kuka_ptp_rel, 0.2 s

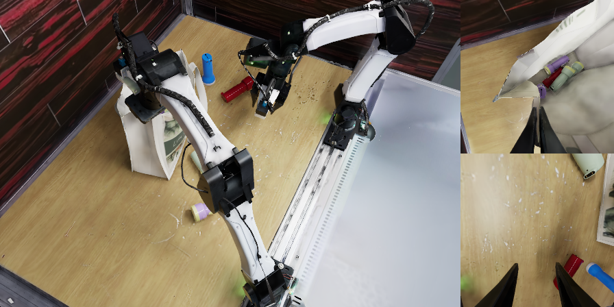R joints 24 77 56 -56 -7 -73, 230 -173 108, 14 20 -97, 98 13 17, 54. L joints -29 123 142 -82 -6 -10, 438 93 257, 44 -11 -89, -27 -96 -2, 3. Camera -17 518 969, 25 -48 -84, -89 -46 0

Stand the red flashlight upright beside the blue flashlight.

R: PTP_REL {A1 -0.12, A2 -0.06, A3 0.20, A4 0.00, A5 -0.24, A6 -0.10}
L: PTP_REL {A1 2.56, A2 -4.24, A3 -6.09, A4 1.30, A5 -3.38, A6 -5.66}
L: GRIP(0.0)
